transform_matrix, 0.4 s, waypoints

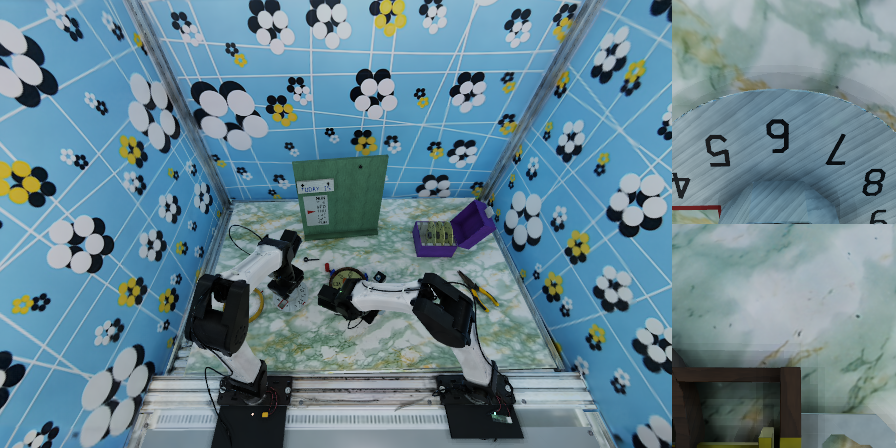R 248 -34 25, 45 -39 -80, -65 -76 0, 15. L 275 231 58, 0 0 -100, 82 -57 0, 46. Camera -129 66 893, 64 1 -77, 0 -100 -2
right matrix: 0.612 -0.649 0.451 0.248 -0.523 -0.760 -0.385 -0.034 0.593 0.000 -0.805 0.025; gripper: 0.015
left matrix: 0.568 0.823 -0.003 0.275 0.823 -0.568 -0.004 0.231 -0.005 0.000 -1.000 0.058; gripper: 0.046

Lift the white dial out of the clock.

right matrix: 0.613 -0.649 0.451 0.248 -0.522 -0.761 -0.385 -0.034 0.593 0.001 -0.805 0.025; gripper: 0.000
left matrix: 0.580 0.815 0.011 0.277 0.815 -0.580 -0.006 0.236 0.002 0.013 -1.000 0.035; gripper: 0.000
